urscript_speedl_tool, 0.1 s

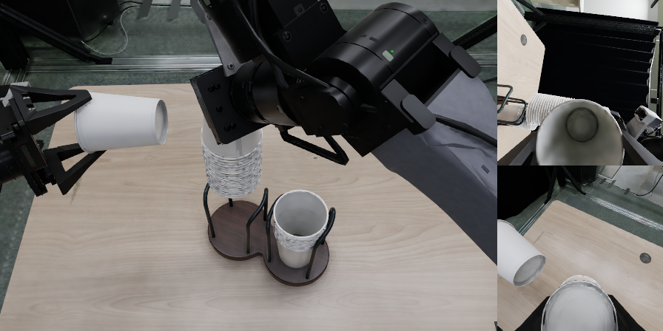R -33 378 351, -38 69 62, 86 1 51, 51. L -205 431 356, 85 7 52, 0 -99 13, 75. Camera 718, -2 83 56, 100 3 0

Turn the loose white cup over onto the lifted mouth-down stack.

speedl(in_tool([0.002, 0.003, -0.003, 0.04, 0.01, -0.02]), a=5) # right
rq_move(126) # right
speedl(in_tool([0.000, -0.006, 0.002, 0.00, 0.00, 0.00]), a=5) # left
rq_move(52) # left
